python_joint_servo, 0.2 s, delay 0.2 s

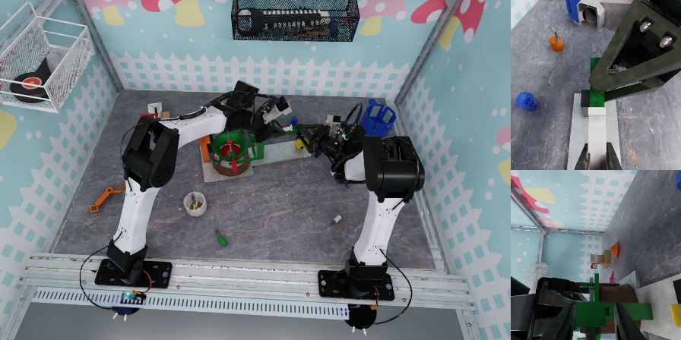R joints 3 115 45 63 -51 79, 447 -154 122, 60 80 -7, 3 -12 -99, 33. L joints -33 126 100 -16 34 27, 438 -90 127, 21 -81 -55, -97 -25 0, 12. Camera -198 -32 845, 56 2 -83, 5 -100 1
right.servo_j([0.045, 2.009, 0.793, 1.105, -0.884, 1.386])
right.gripper.move(0.033)
left.servo_j([-0.575, 2.202, 1.751, -0.277, 0.594, 0.475])
left.gripper.move(0.012)

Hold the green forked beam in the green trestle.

right.servo_j([0.047, 2.012, 0.793, 1.121, -0.874, 1.401])
right.gripper.move(0.000)
left.servo_j([-0.575, 2.203, 1.751, -0.278, 0.593, 0.476])
left.gripper.move(0.000)
